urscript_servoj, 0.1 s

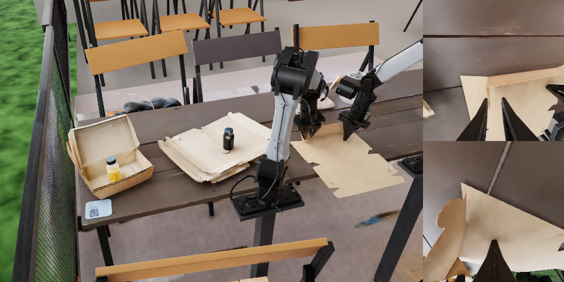R joints 33 98 50 -35 -13 98, 227 -122 16, -2 25 -97, -90 -42 -9, 0. L joints -47 104 64 -37 3 -46, 247 36 46, 13 -21 -97, -4 -98 21, 24. Camera -747 732 831, 78 -25 -57, -31 -95 0
servoj([0.5688, 1.7121, 0.8700, -0.6119, -0.2204, 1.7052]) # right
rq_move(255) # right
servoj([-0.8209, 1.8074, 1.1193, -0.6378, 0.0473, -0.8015]) # left
rq_move(190) # left

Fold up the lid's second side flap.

servoj([0.5679, 1.7652, 0.8423, -0.6195, -0.1791, 1.7016]) # right
servoj([-0.8203, 1.7880, 1.1131, -0.6455, 0.0477, -0.8050]) # left
rq_move(189) # left
